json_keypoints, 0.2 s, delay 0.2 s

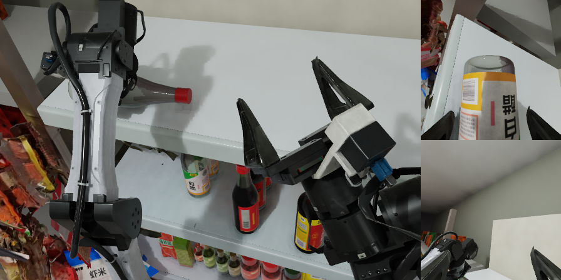R 81 -37 603, 57 44 69, 54 -84 9, 92. L 344 318 413, 53 56 -63, 81 -13 57, 79. Camera -251 -21 867, 69 15 -71, 11 -99 -11
{"right": {"points": [11.8, -89.8, 520.5, 50.4, 10.0, 598.3, 110.6, -83.6, 608.2]}, "left": {"points": [279.9, 251.1, 489.0, 384.2, 312.0, 441.3, 304.0, 324.6, 384.8]}}

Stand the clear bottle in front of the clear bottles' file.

{"right": {"points": [11.8, -75.7, 513.4, 53.8, 28.0, 584.1, 112.6, -65.8, 598.6]}, "left": {"points": [287.7, 251.0, 481.7, 389.9, 310.7, 428.8, 308.2, 323.6, 376.3]}}
